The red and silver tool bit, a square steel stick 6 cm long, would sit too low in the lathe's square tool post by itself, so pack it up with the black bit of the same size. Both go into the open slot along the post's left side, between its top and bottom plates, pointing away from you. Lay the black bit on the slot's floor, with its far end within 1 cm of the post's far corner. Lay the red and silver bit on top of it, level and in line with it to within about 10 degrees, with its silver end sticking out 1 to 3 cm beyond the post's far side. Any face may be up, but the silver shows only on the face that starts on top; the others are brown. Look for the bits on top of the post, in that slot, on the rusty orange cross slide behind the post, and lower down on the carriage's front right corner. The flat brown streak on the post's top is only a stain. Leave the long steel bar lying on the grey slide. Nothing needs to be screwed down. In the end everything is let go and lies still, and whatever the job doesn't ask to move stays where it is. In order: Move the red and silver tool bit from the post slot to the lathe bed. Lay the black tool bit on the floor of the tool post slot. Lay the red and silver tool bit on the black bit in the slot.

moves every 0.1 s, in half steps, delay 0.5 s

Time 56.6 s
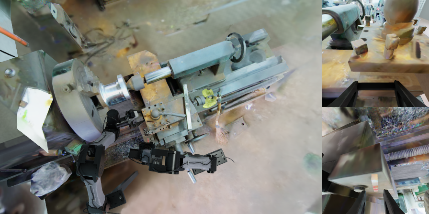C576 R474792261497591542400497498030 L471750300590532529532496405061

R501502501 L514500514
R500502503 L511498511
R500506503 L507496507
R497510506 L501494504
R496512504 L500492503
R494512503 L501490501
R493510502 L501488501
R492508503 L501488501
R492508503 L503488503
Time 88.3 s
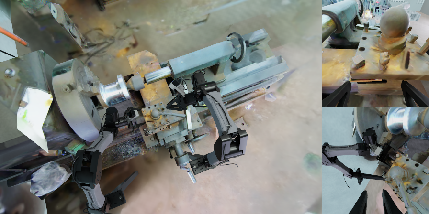C576 R507699298410540481524580555026 L471742298588539527531495405086

L489466500509498503500
L492474503507498501500
L493490502
L496504499
L499506499
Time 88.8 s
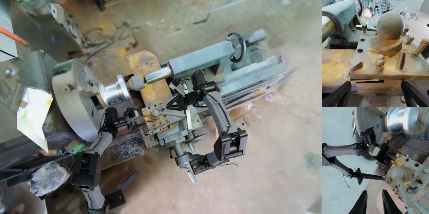C576 R507699298410540481524580555026 L471741297588540526531495405086

hold
hold
hold
hold
hold
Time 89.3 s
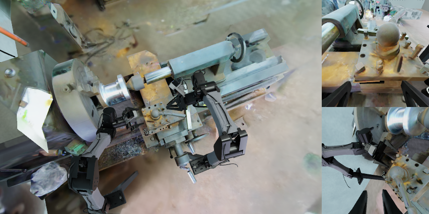C576 R507699298410540481524580555026 L470737297587540528531498405086

hold
hold
hold
hold
hold
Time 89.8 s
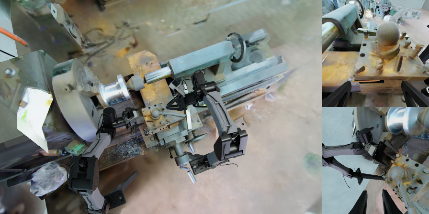C576 R507699298410540481524580555026 L470737297587540528531498405086

hold
hold
hold
hold
hold
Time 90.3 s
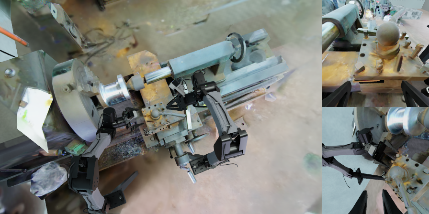C576 R507699298410540481524580555026 L470737297587540528531498405086

done
